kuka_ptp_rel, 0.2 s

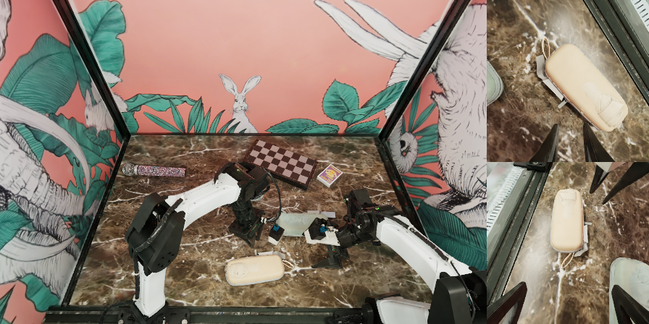R joints 10 71 42 -55 -48 -85, 172 -142 121, -7 74 -67, 99 13 3, 92. L joints -43 109 86 -70 24 81, 203 23 104, -33 -27 -90, -81 57 13, 27. Camera -133 55 895, 63 0 -78, 1 -100 0

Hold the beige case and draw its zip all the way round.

R: PTP_REL {A1 11.92, A2 0.36, A3 -7.51, A4 22.42, A5 -1.09, A6 18.74}
R: GRIP(92.8)
L: PTP_REL {A1 2.48, A2 6.06, A3 -0.34, A4 2.15, A5 2.57, A6 13.49}
L: GRIP(26.1)
